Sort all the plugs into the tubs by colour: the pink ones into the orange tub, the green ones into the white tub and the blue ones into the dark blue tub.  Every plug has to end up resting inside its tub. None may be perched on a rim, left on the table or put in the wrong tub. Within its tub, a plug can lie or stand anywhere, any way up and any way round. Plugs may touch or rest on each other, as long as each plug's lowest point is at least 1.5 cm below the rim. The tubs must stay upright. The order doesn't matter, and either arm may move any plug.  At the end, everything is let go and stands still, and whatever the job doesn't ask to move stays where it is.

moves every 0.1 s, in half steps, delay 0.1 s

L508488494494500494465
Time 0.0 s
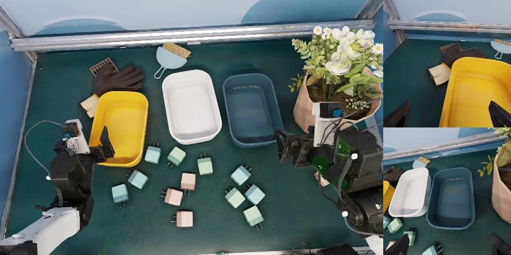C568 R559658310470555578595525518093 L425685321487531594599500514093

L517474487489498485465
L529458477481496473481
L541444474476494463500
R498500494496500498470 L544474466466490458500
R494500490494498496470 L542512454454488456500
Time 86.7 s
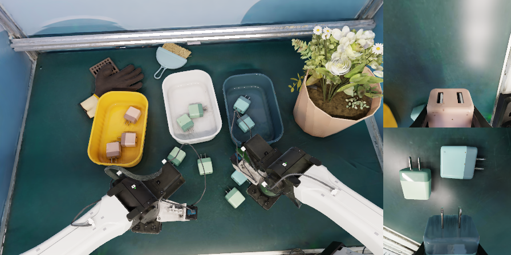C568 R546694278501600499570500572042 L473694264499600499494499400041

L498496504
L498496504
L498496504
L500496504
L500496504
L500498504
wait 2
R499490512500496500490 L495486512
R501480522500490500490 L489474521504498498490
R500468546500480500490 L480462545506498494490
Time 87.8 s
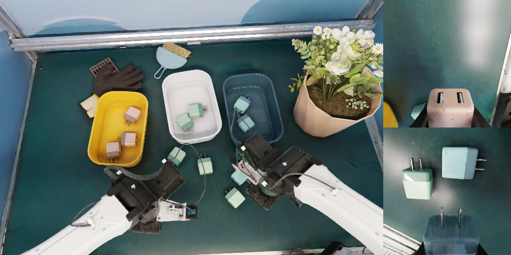C568 R545693279500600499569501572042 L473693265499600499495499400041

R503466560498474498490 L467458560508496492490
R505472554496472496490 L465464558508500494490
R507486554496466496490 L465480560508504494490
R509498557494462494490 L463492564508506492490
R509504563494462494490 L463500570508504490490
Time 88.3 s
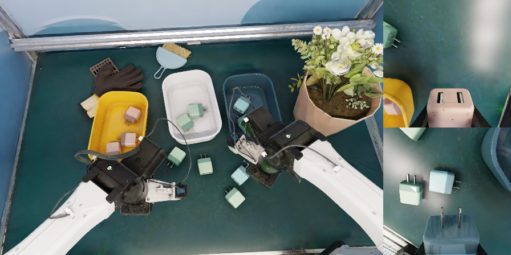C568 R544685292498600501559500581041 L467686276503600505500505400041

R507508568496460496490 L468502581511504488490
R507508570496458496490 L476504587513506487490
R507508566496460496490 L478506587511506487490
R507508568496458496490 L478506589513506485490
R507510568496458496490 L476506591513506485490
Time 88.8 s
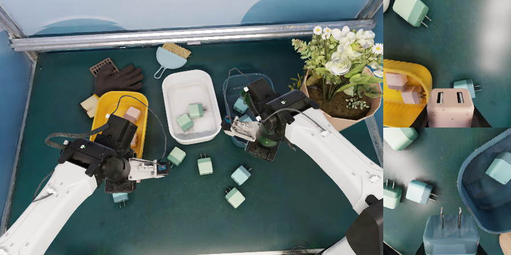C568 R544685308499600501540500592041 L458685290507599511505510401041

R509510567496460496490 L478506587513506485490
R509514567494460496490 L478508591515506485490
R509516567494460496490 L478508591515506483490
R509518563492460496490 L476506589515506483490
R509532555492464496490 L475506593515504483490
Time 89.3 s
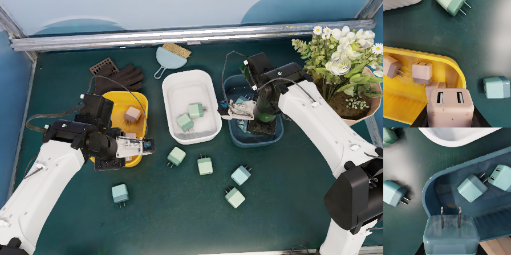C568 R543685324499600502518498598041 L450686305514598517507516402041

R510544545492466496490 L475506595515504483490
R508550538492470496490 L476506591515504483490
R509568530492474496490 L474510591515504483490
R507580528494478496490 L472512591515504483490
R507574518494484498490 L480512575513504485490
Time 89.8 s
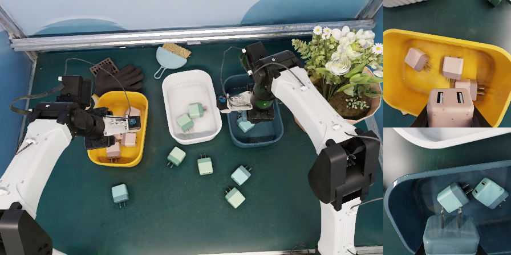C568 R543692334499600501500499600041 L443686321521595524511522403041

R505576512496490498490 L485532567511504487490
R508578504496494498490 L489550558511504487490
R508568500 L494576548509504488490
R506560500 L496592538508504490490
R506546500 L501584524506504492490
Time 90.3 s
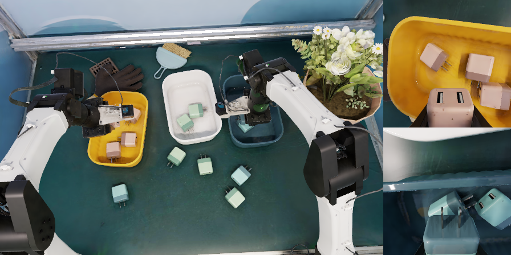C568 R543701336500600500495500600041 L439692330525593528513526404041

R508536498496500498514 L503580518504506494490
R508532496496500498512 L501576518506504494490
R508524492494500498510 L501566516506504494490
R510514490494500496500 L502560510504504494490
R510492490492500496500 L502542510504502494514
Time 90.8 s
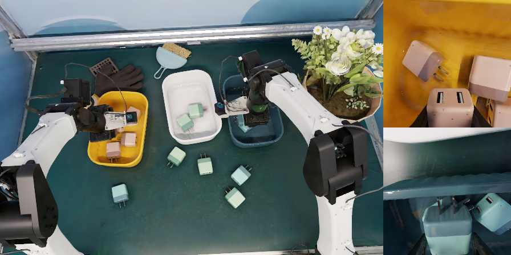C568 R543703337499600502494498600053 L439705332526592529512526404041

R510468490492500496500 L502530508504502494513
R509442488494500498500 L502512506502502494510
R509432482492498496500 L502498502500502494500
R508444462490492496510 L508470494498500494500
R505452448490484496510 L514442493496496492500
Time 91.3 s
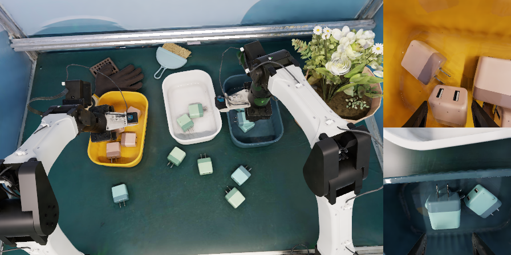C568 R542693338499600503494497600055 L439706332526592530512528405053

R505468442490482496505 L518430495498494492500
R499476436492478496500 L533422488496486492510
R493486432494474498500 L547426476492480492510
R489492429496470498500 L556432467488476491506
R487496431498468498500 L562442461486468491500
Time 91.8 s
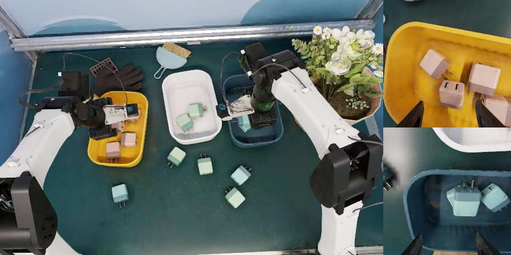C568 R543687328500600498483502599063 L443693331526592530519525405062

R483496437502466500500 L562452459484462491500
R485498445502468500500 L556464465484462493500
R485500443502468500500 L560478465484458493500
R485500439502466500500 L562490463484452493500
R489502445502470500500 L552496468488458495500
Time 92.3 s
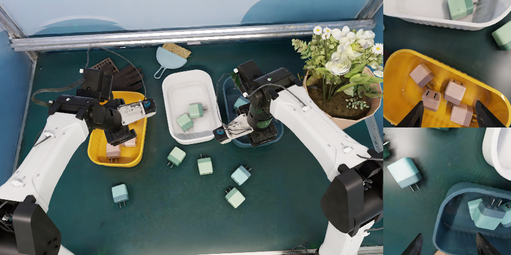C568 R540686316501600498464503593063 L457684324524593526537516409062

R487502443502468500500 L556500465486456495500
R487506441502466500500 L556508463484452495500
R491510445502472500500 L546510466486456495500
R489520445502470500500 L554518463488456495500
R489530445502470500500 L554524463488454495500
